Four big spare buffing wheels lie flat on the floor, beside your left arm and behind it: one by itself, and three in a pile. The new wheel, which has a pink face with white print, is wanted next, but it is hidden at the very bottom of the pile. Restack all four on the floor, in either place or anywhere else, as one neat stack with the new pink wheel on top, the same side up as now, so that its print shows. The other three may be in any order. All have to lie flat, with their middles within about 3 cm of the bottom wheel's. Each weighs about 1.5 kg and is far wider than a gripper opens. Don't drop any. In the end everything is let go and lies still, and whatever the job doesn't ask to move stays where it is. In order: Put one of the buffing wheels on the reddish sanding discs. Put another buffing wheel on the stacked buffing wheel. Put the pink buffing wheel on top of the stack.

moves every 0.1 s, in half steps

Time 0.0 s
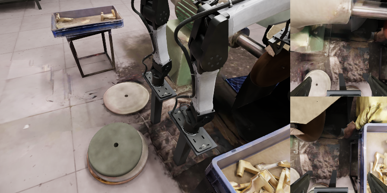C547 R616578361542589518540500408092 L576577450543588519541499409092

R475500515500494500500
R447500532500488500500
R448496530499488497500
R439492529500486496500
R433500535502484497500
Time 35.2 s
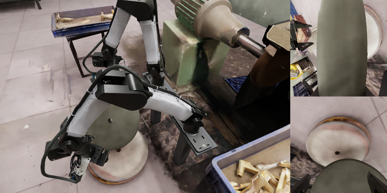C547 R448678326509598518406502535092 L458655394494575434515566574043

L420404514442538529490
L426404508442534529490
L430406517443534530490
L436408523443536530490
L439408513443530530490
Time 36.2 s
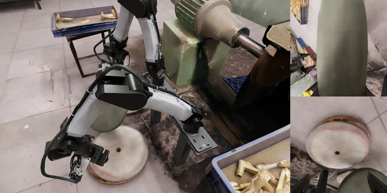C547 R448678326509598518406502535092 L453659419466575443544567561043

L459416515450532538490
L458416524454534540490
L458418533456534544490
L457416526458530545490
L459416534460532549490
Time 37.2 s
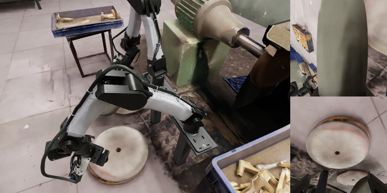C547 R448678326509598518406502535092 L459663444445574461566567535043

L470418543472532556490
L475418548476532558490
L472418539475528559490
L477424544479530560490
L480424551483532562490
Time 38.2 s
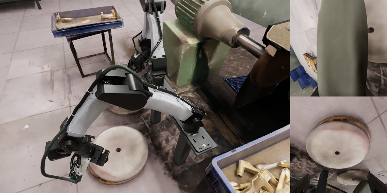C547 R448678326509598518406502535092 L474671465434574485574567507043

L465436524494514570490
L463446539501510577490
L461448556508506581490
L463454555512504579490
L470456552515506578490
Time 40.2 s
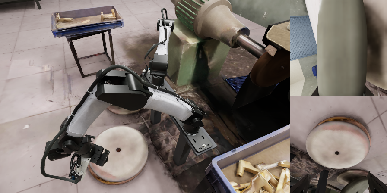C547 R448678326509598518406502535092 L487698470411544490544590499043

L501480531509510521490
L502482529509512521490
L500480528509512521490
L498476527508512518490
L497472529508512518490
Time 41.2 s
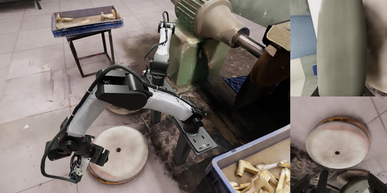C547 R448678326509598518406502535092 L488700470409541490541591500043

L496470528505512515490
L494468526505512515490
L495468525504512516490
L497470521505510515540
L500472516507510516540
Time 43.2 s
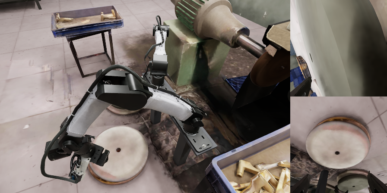C547 R448678326509598518406502535092 L489720473427567489566574511092

L506462566512508500500
L513466561511506502500
L518470557511506502500
L520486525503504502500
L519502495496504502500
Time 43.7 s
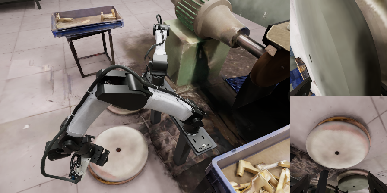C547 R448678326509598518406502535092 L491720476428569490568573511092

L512500491495504504500
L509498492495504504500
L512492500
L523492504499502502500
L532494505
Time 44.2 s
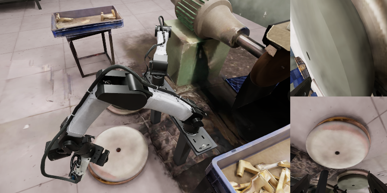C547 R448678326509598518406502535092 L494722473429570488569572509092

L537494508
L536492509
L525470517506500497500
L514450520510498490500
L508428523509496484500
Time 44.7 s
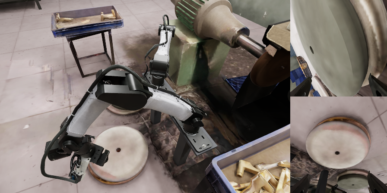C547 R448678326509598518406502535092 L498718473429569488569572508092

L511418537511496481500
L501414531511494477500
L491412516506492474500
L485414503503490471500
L474422501504486472500
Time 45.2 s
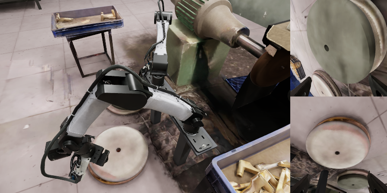C547 R448678326509598518406502535092 L495701477438578488575563519092

L466426494503480474500
L467438490501480478500
L460442497507476481500
L455444506512472484500
L464454507510476487500
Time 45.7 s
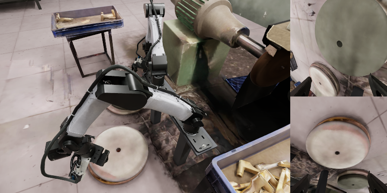C547 R448678326509598518406502535092 L484689475448583479575556536092

L460456502510474490500
L453456498510468490500
L464462507514474492500
L458460508516468496500
L454460499514464496500
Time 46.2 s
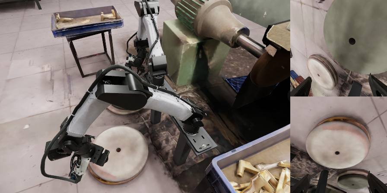C547 R448678326509598518406502535092 L475684470456584469568554550092

L443458490514456496500
L434456487515454497500
L437458484514454499500
L439460481516454500500
R510528490499498497500 L447466483515458502500
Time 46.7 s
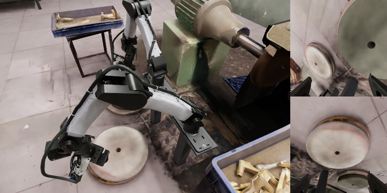C547 R448678326509598518406502535092 L463679461468585458549553569092

R522554483497496494500 L455470486513462501500
R534576478497496489500 L459472490512466503500
R543600470496494486500 L467486481509466501500
R549620464495494485500 L474500469504466498500
R550616462492494486500 L481510461500468493500
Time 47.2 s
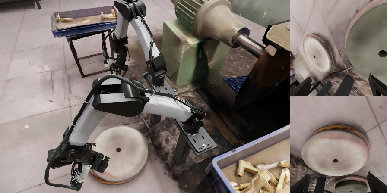C547 R447686322505598517405500532092 L456676454477585452533553578092

R544612461490496490500 L481510461500468493500
R536610458489496491500 L480506463503466495500
R533610459489496491500 L476500470505466499500
R533614464491496492500 L473500466504464500500
R525612466490498497500 L475502460503462499500
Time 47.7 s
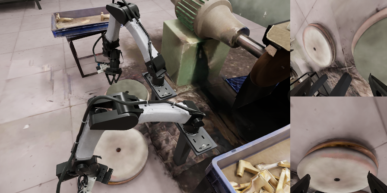C547 R448705315503599511404500528092 L450677444490584446513555583092

R522594474491500495500 L481502466504468498500
R525592480492500493500 L479504460503464499500
R523596484493500496500 L478506455503460499500
R520596489495500497500 L476510442503454499500
R526592494497500494500 L479512437503452499500
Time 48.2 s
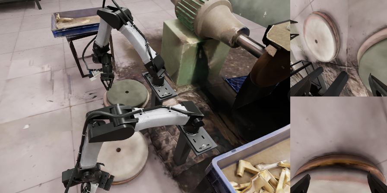C547 R448719312501600508404499527092 L444678431505583444491556582092

R528570495497500494500 L483516437503452499500
R524548495497500494500 L486520436501452498500
R522534494497500494500 L492528435501452498500
R522530494497500494500 L494534434500452500500
R528534495498500492500 L504542438501454498500
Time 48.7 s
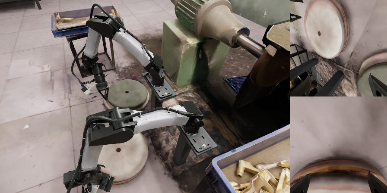C547 R447722312500600507404498527092 L442683415523581446466559573092

R530534497498500492500 L509546445499458497500
R530534497498500492500 L511542458502466497500
R532534498498500492500 L512540475502476497500
R532534498498500492500 L512538488504482498500
R532534498498500492500 L509536496504488500500
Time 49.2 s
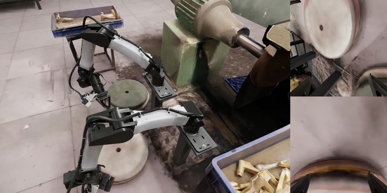C547 R447722312500600507404498527092 L444692406534579449455562564092

R532534498498500492500 L507532500504490500500
R532534498498500492500 L507526500504492500500
R529530498498500492500 L507524500505492499500
R520520498 L506520501505492499500
R506508497 L504520500505492499500
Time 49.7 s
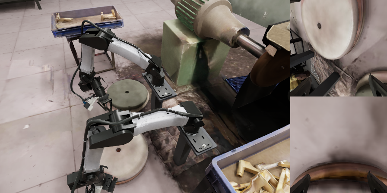C547 R451726312504600507404502527092 L446696405537578450453562563092

L503520502504492500500
L501518503504492500500
L500512504504494500500
L499508506504496500500
L499506506506496501500
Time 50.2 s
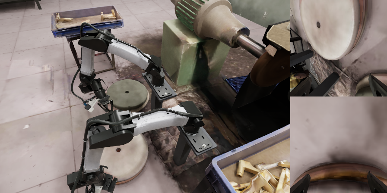C547 R451726312504600506404502527092 L447698404538578450452563562092

L499506506506496501500
L499504506504496500500
L500504507505496499500
L500504507504496500500
L500504507505496499500
L501504505505496499500
L501504505505496499500
L503504506505496499500
L503504506505496499500
L503504506505496499500
L503504506505496499500
L503504506505496499500
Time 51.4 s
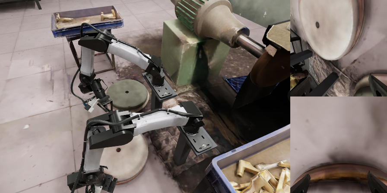C547 R451726312504600506404502528092 L446698404538578451452562561092

L501502505
L500502504
hold
hold
hold
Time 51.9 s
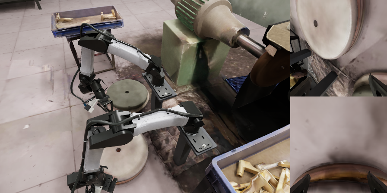C547 R451726312504600506404502528092 L446699405538579453451561562092

hold
R514502524501500498500
R526504547502502497500
R537506563506502494500
R536502569509502492500
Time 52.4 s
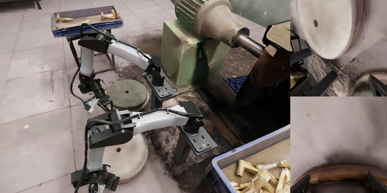C547 R453728314504600504404502527092 L447699405539579453451561562092

R531492583513504494500
R534488605517506494500
R538488617520508493500
R543490629524510491500
R547494634527510490500
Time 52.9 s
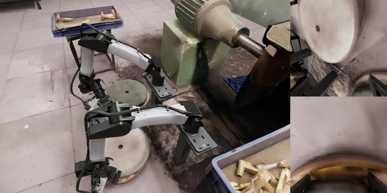C547 R455727321503600501404503526092 L447699405539579453451561562092

R546494624526508492500
R545492609523504492500
R542492603520502493500
R542490607520502493500
R542490610520502493500
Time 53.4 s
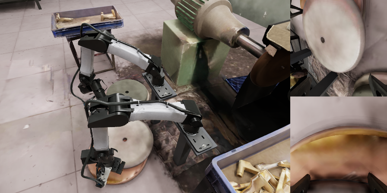C547 R458727333504600502404503529092 L447699405539579453451561562092

R536490593520500493500
R531490574520500493500
R521500528515496495500
R515512497507494495500
R515512497506494497500
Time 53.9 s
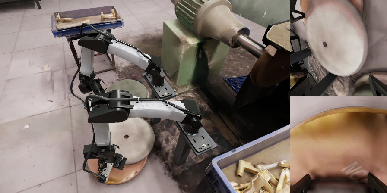C547 R459727336504600503404503529092 L447699405539579453451561562092

R505486499506496497500
R499462495505496499500
R487438490504498500500
R476416486504498505500
R450384475506502510500
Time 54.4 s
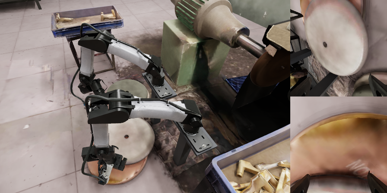C547 R461724335508600505404506527092 L447699405539579453451561562092

R436362467507506511500
R444358461512508507500
R447360460517510507500
R450362462521512508500
R456362465523514509500
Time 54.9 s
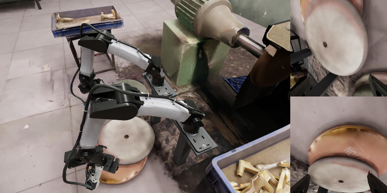C547 R457700324514598512405510530092 L447699405539579453451561562092

R456398479518512513500
R459432495512510516500
R472458509508506514500
R482466515507504508500
R483466513505502507500
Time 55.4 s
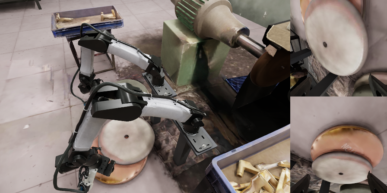C547 R453693321512598516406506534092 L447699405539579453451561562092

R482466511504502509500
R482466511504502509500
R482466511505502507500
R482466511505500507500
R482466511504500509500
R481466510504500509500
R482466511504500509500
R482466511504500509500
R482466511504500509500
R482466511504500509500
R482466511504500509500
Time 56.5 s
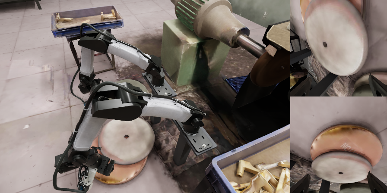C547 R452692322511598517406504534092 L447699405539579453451561562092

R486472508503500506500
R495482509
R503496506
R508502507
R507502504
R509502505
R509502505
R509502505
R509502505
R509502505 L501524505498502496500
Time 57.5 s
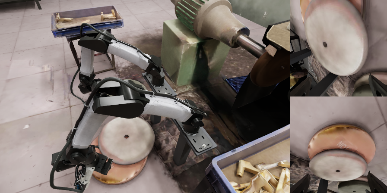C547 R450689322508598518406501534092 L446699405539579453451561562092

R507502504 L505550512497502494500
R505500503 L509574517493504492500
R503500502 L512580519491504492500
R503500502 L505556519493504496500
R503500502 L503552515490506497500
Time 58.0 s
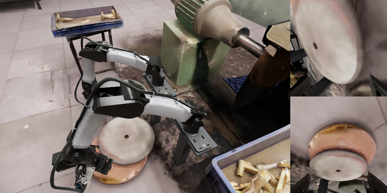C547 R451689322508598518406501534092 L449714407544575450455566560092

L501560514488504497500
L503554511489506498500
L518554497487504495500
L518550481485504494500
L507526467487504502500
